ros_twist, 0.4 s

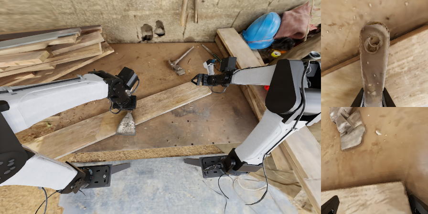R 487 -293 32, 56 43 -71, 20 -90 -38, 95. L 305 131 54, 12 -1 -99, -8 -100 0, 24. Camera 57 -3 563, 43 -5 -90, -7 -100 3

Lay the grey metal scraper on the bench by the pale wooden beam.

right_twist: {linear: {x: 0.017, y: -0.058, z: 0.033}, angular: {x: 0.35, y: 0.01, z: 0.05}}
right_gripper: {position: 0.095}
left_twist: {linear: {x: 0.004, y: 0.164, z: 0.002}, angular: {x: 0.03, y: 0.00, z: 1.92}}
left_gripper: {position: 0.019}
